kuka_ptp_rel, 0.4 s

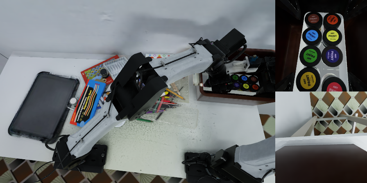R joints -30 111 82 -61 1 63, 309 -421 67, -1 -1 -100, -100 5 1, 87. L joints -53 150 130 -35 26 28, 315 -309 52, -4 -67 -74, -100 2 4, 88. Camera 50 2 557, 36 8 -93, 8 -100 -5

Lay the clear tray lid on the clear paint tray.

R: PTP_REL {A1 0.01, A2 -0.76, A3 18.69, A4 -17.59, A5 -0.03, A6 0.01}
R: GRIP(86.6)
L: PTP_REL {A1 4.12, A2 -12.78, A3 -0.91, A4 -12.69, A5 2.07, A6 3.24}
L: GRIP(87.5)
